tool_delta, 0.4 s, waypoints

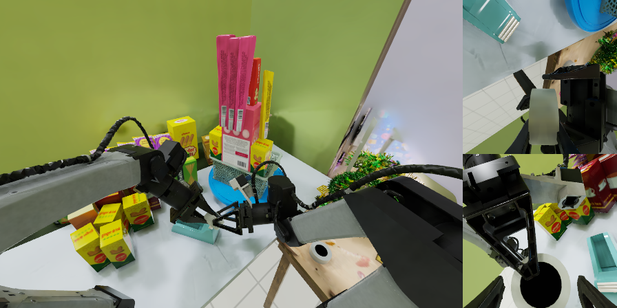R -29 404 285, -99 9 -6, 1 64 77, 76. L -53 391 280, 69 73 -3, 64 -59 50, 24. Camera 569, 1 56 83, 100 -2 0

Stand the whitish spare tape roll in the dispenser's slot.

R501490421479496505501 L509498497503505493494
